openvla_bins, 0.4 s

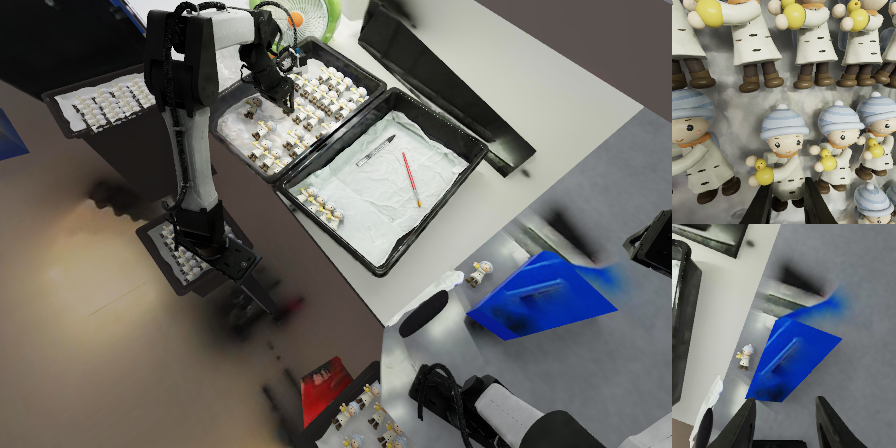R 423 36 429, 23 3 97, 85 49 -22, 43. L -133 -323 883, 33 41 85, 70 50 -51, 23. Camera 715, 0 -43 -90

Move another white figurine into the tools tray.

128 128 128 128 128 128 114 128 129 128 128 128 128 0
